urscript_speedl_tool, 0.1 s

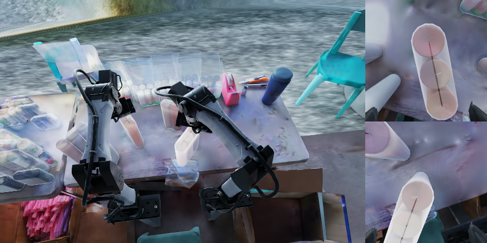R 34 688 401, 9 96 26, 97 -2 -25, 92. L -282 689 455, -14 94 30, 90 0 43, 92. Camera 941, -2 85 52, 100 3 0

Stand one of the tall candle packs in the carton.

speedl(in_tool([-0.022, -0.018, 0.006, -0.03, -0.02, 0.08]), a=5) # right
rq_move(0) # right
speedl(in_tool([0.003, 0.008, 0.019, 0.03, -0.05, -0.08]), a=5) # left
rq_move(0) # left
